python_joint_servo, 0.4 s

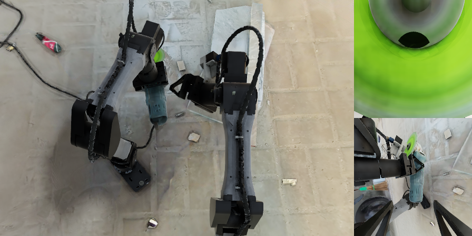R joints 47 120 130 -74 -42 20, 236 202 271, -28 69 -67, 49 -50 -71, 79. L joints 30 80 68 -75 7 -30, 218 323 150, 11 -8 -99, 86 -50 13, 60. Camera -17 -65 1064, 23 27 -94, 76 -65 0
right.servo_j([0.822, 2.102, 2.270, -1.294, -0.737, 0.343])
right.gripper.move(0.079)
left.servo_j([0.521, 1.398, 1.187, -1.304, 0.122, -0.523])
left.gripper.move(0.060)

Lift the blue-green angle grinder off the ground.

right.servo_j([0.825, 2.109, 2.276, -1.296, -0.739, 0.339])
left.servo_j([0.509, 1.319, 1.235, -1.330, 0.172, -0.572])
left.gripper.move(0.019)
